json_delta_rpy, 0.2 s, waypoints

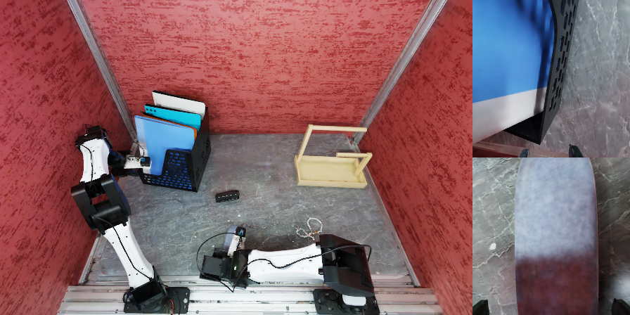R 123 72 47, 47 11 -88, -15 -97 -20, 90. L 432 463 130, 26 -26 -93, -96 -1 -26, 28. Camera -110 66 895, 63 -1 -78, 0 -100 2

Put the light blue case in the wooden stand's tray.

{"right": {"position": {"x": 4.8, "y": -0.4, "z": -13.9}, "rotation": {"roll": -0.6, "pitch": 1.0, "yaw": 0.4}}, "left": {"position": {"x": 0.0, "y": 0.0, "z": -0.1}}}
